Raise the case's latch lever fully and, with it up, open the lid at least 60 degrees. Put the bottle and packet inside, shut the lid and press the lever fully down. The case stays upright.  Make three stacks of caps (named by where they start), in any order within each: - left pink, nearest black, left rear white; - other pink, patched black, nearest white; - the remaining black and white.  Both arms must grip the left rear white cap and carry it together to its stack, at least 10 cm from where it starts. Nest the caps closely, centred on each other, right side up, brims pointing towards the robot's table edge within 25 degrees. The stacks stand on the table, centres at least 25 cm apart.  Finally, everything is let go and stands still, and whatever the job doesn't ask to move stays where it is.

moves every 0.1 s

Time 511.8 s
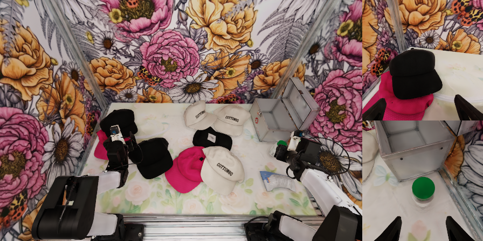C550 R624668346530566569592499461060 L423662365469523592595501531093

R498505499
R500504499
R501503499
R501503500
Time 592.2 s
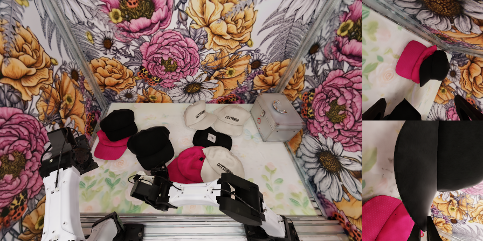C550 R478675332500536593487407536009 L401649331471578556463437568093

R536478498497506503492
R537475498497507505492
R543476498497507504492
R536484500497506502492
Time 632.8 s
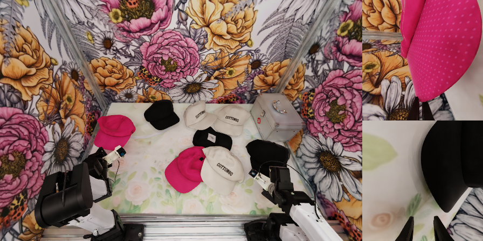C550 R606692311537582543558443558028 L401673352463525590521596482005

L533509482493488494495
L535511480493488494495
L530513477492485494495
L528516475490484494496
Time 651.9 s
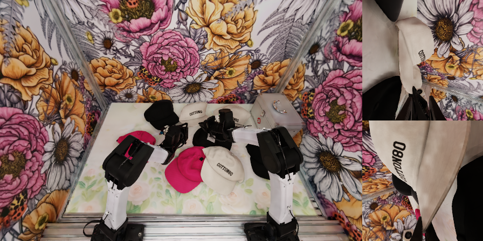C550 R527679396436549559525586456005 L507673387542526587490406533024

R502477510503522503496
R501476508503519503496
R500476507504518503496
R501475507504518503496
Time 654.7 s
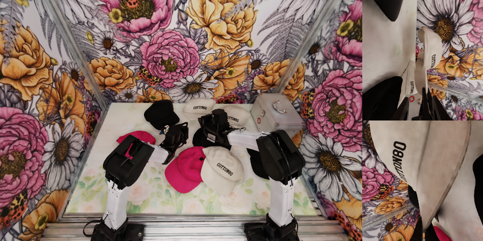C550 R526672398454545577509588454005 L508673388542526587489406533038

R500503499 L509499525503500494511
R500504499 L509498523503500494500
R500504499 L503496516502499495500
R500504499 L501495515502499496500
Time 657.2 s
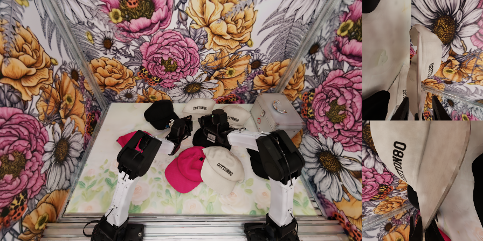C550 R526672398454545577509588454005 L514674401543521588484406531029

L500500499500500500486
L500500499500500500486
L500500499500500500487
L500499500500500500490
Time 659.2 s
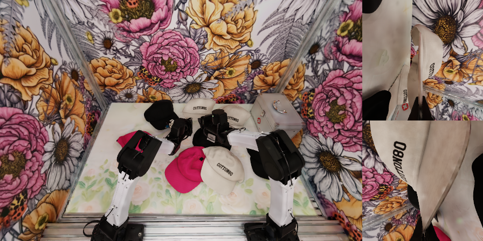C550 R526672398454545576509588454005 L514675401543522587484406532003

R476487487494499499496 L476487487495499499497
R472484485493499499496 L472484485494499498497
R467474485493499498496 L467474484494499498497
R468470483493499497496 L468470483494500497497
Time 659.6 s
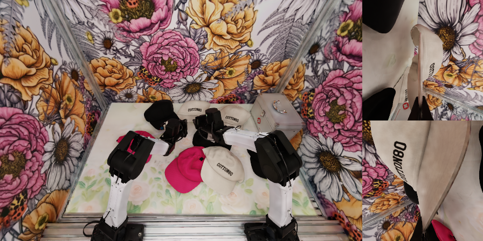C550 R517670394452551572510584447005 L505673397541529587483409538003

R466469479491499496496 L466470479493500496497
R478475483494501497496 L477476484495501496497
R479478482493501496496 L479478483494502496497
R477480479491501496496 L477480481493502496497
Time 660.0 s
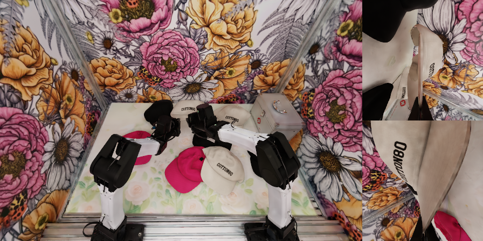C550 R507664390452556568513581443005 L496667393540534585481412544003

R469476476489500496496 L468477477491501496497
R476480481492500497496 L475480482494500497497
R475486480491500497496 L475487481493500497497
R473495477489500496496 L473495478491500497497
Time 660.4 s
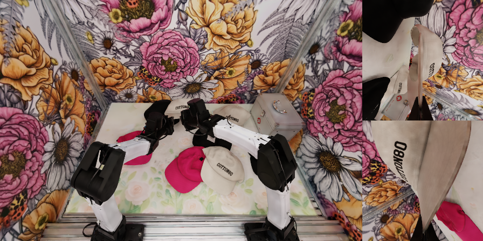C550 R499656386453560565515578439005 L487659388541537584478415548003

R465494474488500496496 L464494474490500497497
R474494479491500498496 L473493480493501498497
R475496477492500498496 L475495479494501498497
R474501474492500497496 L473500476495501498497
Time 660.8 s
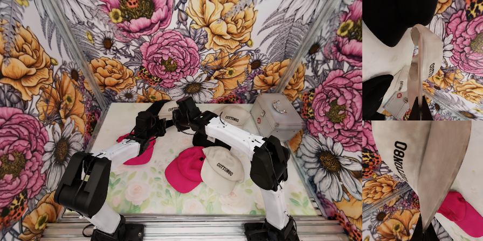C550 R490652382453564561517574435005 L479656383541540582476418552003

R465500470493500497496 L464500471495500498497
R474499476494500498496 L473499478497500498497
R476501477497500498496 L475500479
R474505475498500497496 L474504478500501499497
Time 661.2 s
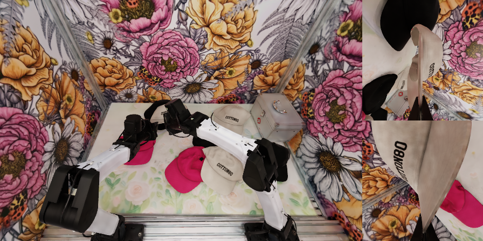C550 R481652376453566558518572433005 L469656377540543581475420555003

R465507470 L465506472501500498497
R474504477 L473502479
R477505478502500498497 L476503481505500499497
R477507477504500498497 L476505480507500499497
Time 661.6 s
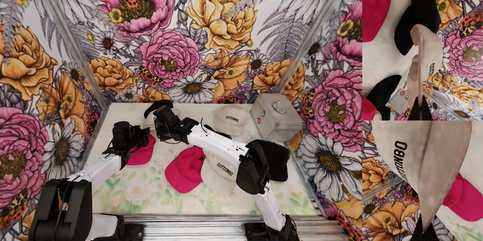C550 R470654368453567558520572434004 L459659369540542582472421554003

R469511473505500498497 L468509475508500500497
R476509479504500499497 L475506482507500501497
R477508481505501500497 L476505483508500501497
R475508479507500499497 L475505482510500501497
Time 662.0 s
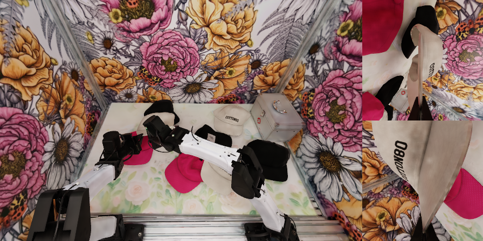C550 R462658361453564560522575437004 L451663362540538584471419551003

R468512474508500500497 L467509476511499501497
R476509480506500500497 L476506482509500502497
R478508481506501500497 L477504483509501502497
R477506481507501500497 L476503483510500502497
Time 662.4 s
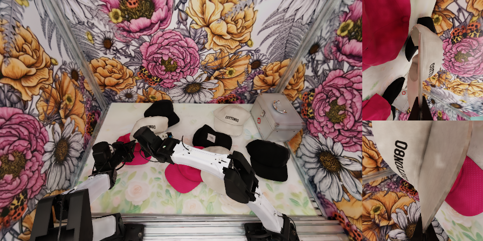C550 R453662355451560563522579442004 L442666356539533586470416545003

R474509478507501500497 L472506480510500502497
R477509481506501499497 L476506482509500502497
R482506485505501499497 L481502487509500502497
R487504488505502499497 L486500490508500501497
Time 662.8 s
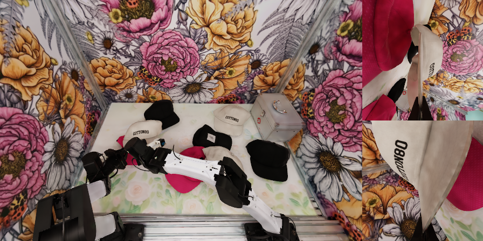C550 R446665349450557566523582447004 L435670351538529588470414541003

R489503490504502499497 L488499491508500501497
R490501491503502499497 L489498493507500502497
R491501492503501499497 L490497494506500502497
R493501493 L491497494506500502497
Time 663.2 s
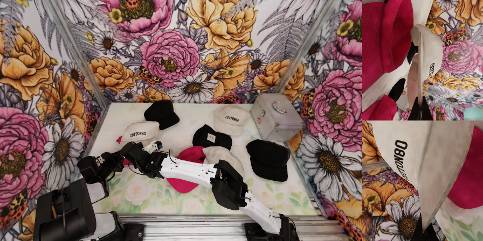C550 R442667347450554568523584450004 L431671348538525589469412537003

R494502492 L492498494505500502497
R493503492501501499497 L492500493505500502497
R494503493 L492499494505500502497
R497502495 L495498496504500502497
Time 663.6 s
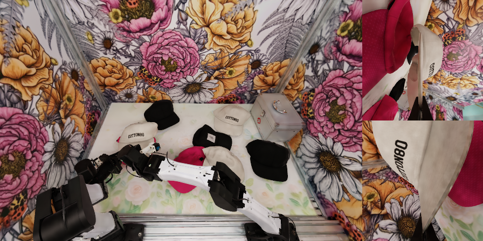C550 R440667345450553569523584452004 L429672347538523590469412536003

R499501496 L497497497504500502497
R500500497 L498496498503500502497
R500500497 L498496498503500502497
R500500497 L498496498503500502497
R500500497 L498496498503500502497
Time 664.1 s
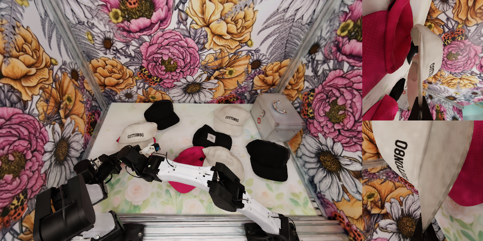C550 R440667345450553569523585452004 L429672347538523590469412535003

R501500498 L499497499503500502497
R501501498 L500497499503499502497
L500497500503499502497
L499497501503500503497
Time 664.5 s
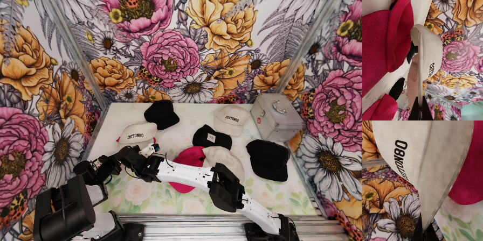C550 R440667344451553569524584452004 L429672346538522590468412535003

L499496502503500503497
L499497502502500503497
R501502501 L499498502502500503497
R501502501 L499498502
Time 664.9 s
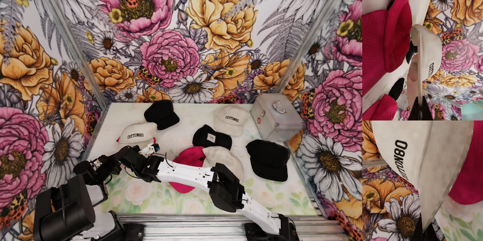C550 R440667344451553569524584452004 L429671346538521590469411534003

R501502501 L500498501
R501502500 L500498501
R501502500 L500498501
R500509500501502500497 L499505501502501501498
R500514499502503499497 L499511501503502501498
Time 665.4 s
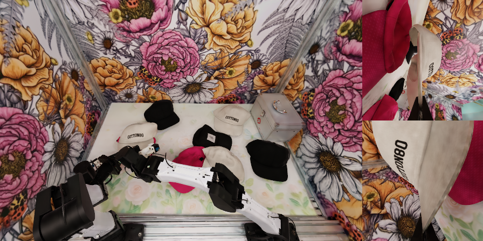C550 R440667344451553569523584452004 L429672346538521590469411534003

R500516498502503499497 L499513500503503501498
R499514498502502499497 L499511498503502501498
R499509498 L499506498503501501498
R500509498 L499506498
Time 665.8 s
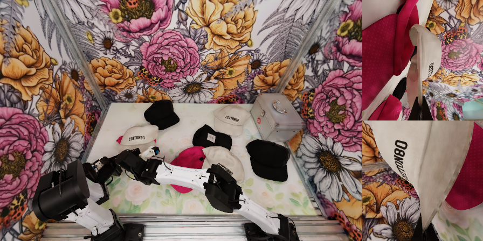C550 R440673344454553571522585451004 L429677346540520589469411534003

R500509498 L499506498
R500509498 L499506498
R500509499 L499506498
R500508499 L499505498
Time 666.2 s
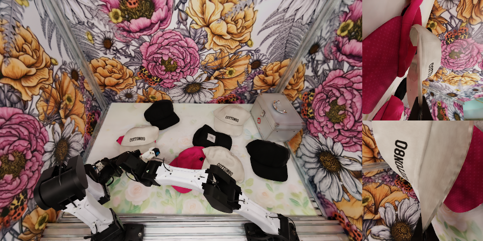C550 R440675344454552572522585452004 L429679346541519589470411533003

R500506499 L499503498
R500504498 L499502498
R500504498 L499501498
R500504498 L499501497
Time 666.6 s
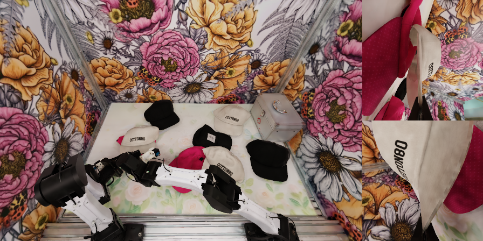C550 R440675344454552572521585452004 L429680347541519589470410532003

R500504498 L500501498
R501503499 L500501498
R501503499
R502503499
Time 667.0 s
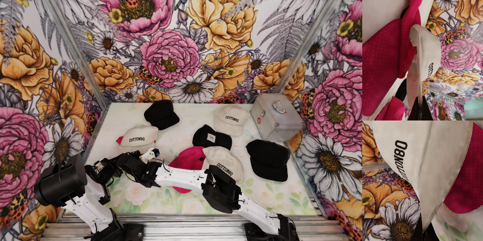C550 R439675344453551572521586453004 L428680346540519590471410532003

R502503499
R502503499
R502502499
R502502499
R502502499
R502502499
R501501499
R502501500
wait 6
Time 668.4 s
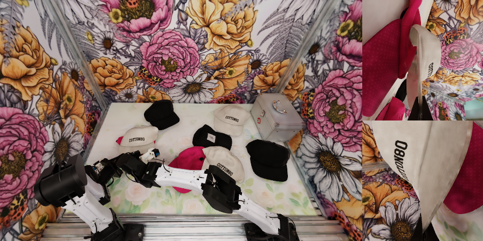C550 R439676344453551572521586453004 L428680346539519590471410532003

R501505499501499498523 L501503500498500501524
R501509498502498496523 L500507499497501502524
R499515498504497495517 L499516498493501507517
R491506501508496500500 L499525497488502511500
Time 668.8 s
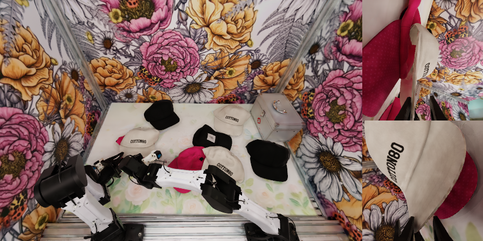C550 R443682342457558569531582452026 L428680346539520590475408531026

R495503493508497502500 L495526492487501511500
R499500485507498504500 L492527485486501509500
R506493477505499505500 L489523475488500505500
R508483474505500506500 L486515469492500502500
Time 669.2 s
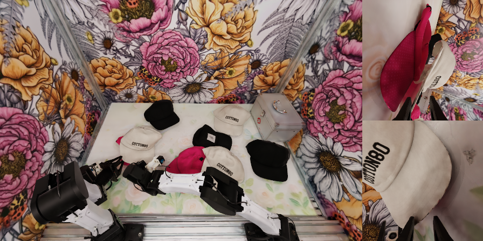C550 R448692336459561568542578454026 L424684342535531588487408538026

R511462483506502511500 L490504473491498500500
R512441495508504516500 L497501477488497497500
R509429504508506520500 L502500482486496496500
R516421508509507521500 L497496485481490495500
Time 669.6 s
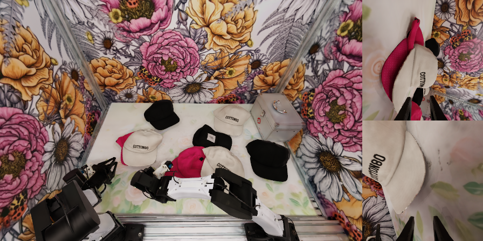C550 R459689329461564566546576454026 L419678338529533590493407537026

R526420508509507521500 L490493487477484495500
R538421506508508519500 L485486487474479495500
R520432511508508519500 L491501487476483492500
R520432513508508519500 L492507484473481490500
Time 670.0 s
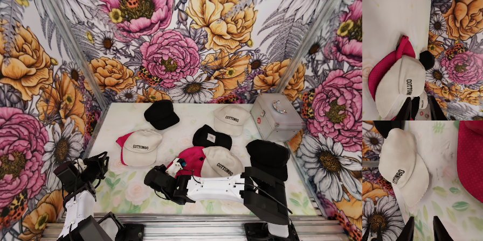C550 R473676326459561568543578455026 L413667338513541590492410542026

R522443512508508517500 L494513482473481489500
R531449509507508515500 L492502484475481492500
R528445510507508516500 L489495485478481495500
R516450512507507516500 L493504485480485494500
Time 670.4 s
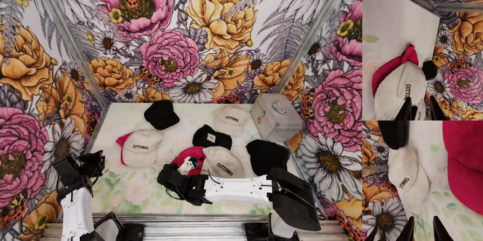C550 R484670325460560569541579455026 L410662337501552585485416552026

R518455511507507515500 L494506483481485494500
R522460510507507515500 L494503483481484495500
R530460509507508514500 L492495484481483497500
R519458511507507515500 L493495486484486497500
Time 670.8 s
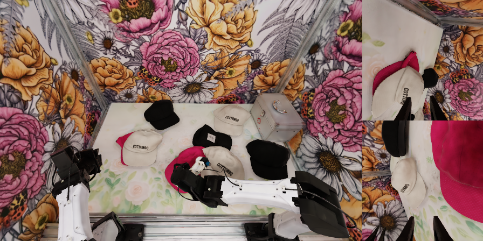C550 R497665324461559570539580454026 L407657337490560579479421558026

R518459510508507515500 L492498484483485497500
R523464509507507514500 L492502482481484497500
R531467508507507513500 L492498482480483497500
R521465510507507514500 L493500482482486497500
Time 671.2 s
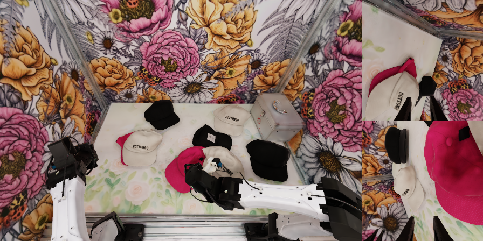C550 R508663322462558572536581454026 L403651337481566573474425561026

R520466510508506514500 L493502480483486497500
R523470508507506513500 L494506479482487497500
R531472507507506512500 L495503480482487497500
R520469508507505513500 L497504482485489498500
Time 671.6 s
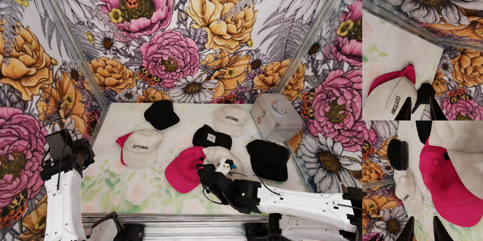C550 R520662322463557573533582453026 L400647336473570566469429563026

R519470508507504513500 L500509482487491497500
R522474507507504512500 L502514481488493497500
R530475505507504511500 L503514482489495496500
R520473506507503511500 L503512484490496497500
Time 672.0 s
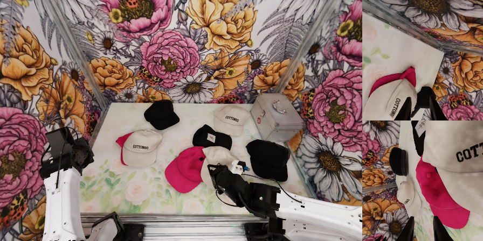C550 R532661320464556575530583453026 L400647335470572562466431564026

R520473506507503511500 L504511485491497497500
R523475506506503510500 L504510487492497497500
R531476504506503510500 L504509489493498497500
R522475505507503510500 L503507492494499497500
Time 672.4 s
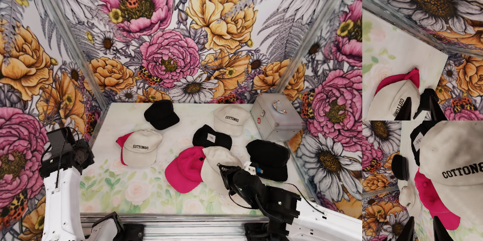C550 R543660319465554576527584453026 L400648332470576558463435567026

R522477504507502509500 L503506494496500498500
R525479504507502508500 L502504497
R533479504507502508500 L501502498
R522476504507501508500
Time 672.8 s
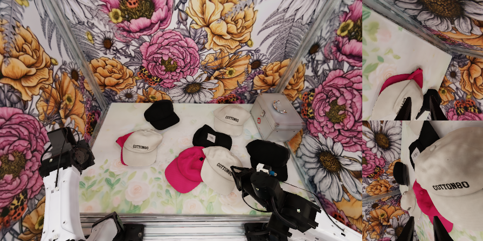C550 R556660319466552578523585453026 L401649331471578555462438568026

R521479502507500507500
R523485501506499505500
R532484502508500506500
R521481503509498506500
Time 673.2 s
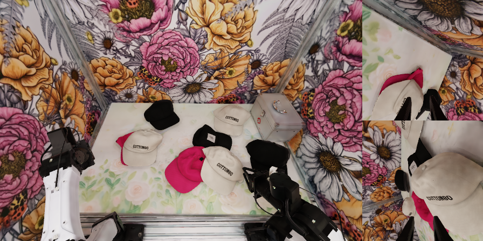C550 R566662317469553579519585451026 L401649331471578555462438568026

R517486501508495505500
R516488500509493504500
R526488502511495504500
R513483502513492502500
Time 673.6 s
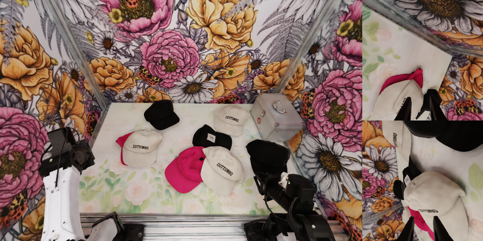C550 R581668316476556580510583445026 L401649331471578555462438568026

R508485502514487501500
R509488503516485499500
R524493505515490497500
R516490506515488495500
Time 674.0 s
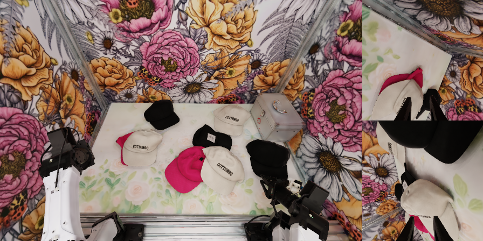C550 R588673313472555579502583444026 L401649331471578556463437568026

R515491507517486492500
R523495508518489489500
R536503507516494488500
R531500508515494486500
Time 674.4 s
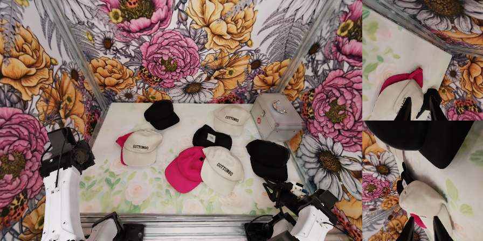C550 R592677312465550579499584446026 L401649331471578556463437568026

R535502508515493483500
R540505508515494481500
R547508508513497482500
R547507509512497480500
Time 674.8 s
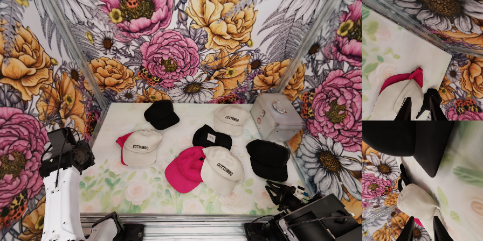C550 R597683311461546580497586449026 L401649331471578556463437568026

R541500510512498478500
R539500509510499480500
R536502508509499483500
R536503507507500486500
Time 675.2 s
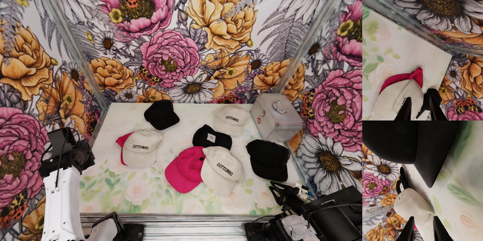C550 R602685311463545581502588452026 L401649331471578556463437568026

R534503507507500486500
R533502507507501486500
R532502507506501487500
R531502506505501488500
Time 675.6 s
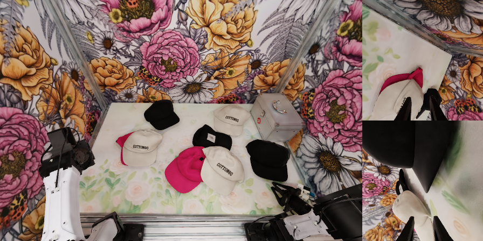C550 R605687311463544582504589454026 L401649331471578556463437568026

R531502506505501488500
R530502506505501488500
R527501506505501488500
R525500506504501489500
